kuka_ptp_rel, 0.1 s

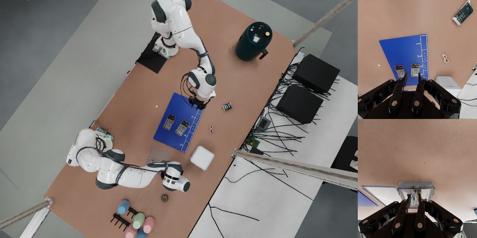R joints 8 46 4 -85 -4 95 0, 519 -423 33, -57 -15 -81, 26 -97 0, 26. L joints -57 10 22 -116 -25 133 -111, 484 125 235, 0 -31 -95, 100 2 0, 35. Camera 513 -136 1423, -7 10 -99, 84 54 0

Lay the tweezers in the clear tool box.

R: PTP_REL {A1 -0.01, A2 -0.62, A3 -0.03, A4 0.01, A5 0.04, A6 -0.65, A7 -0.05}
R: GRIP(25.8)
L: GRIP(35.7)
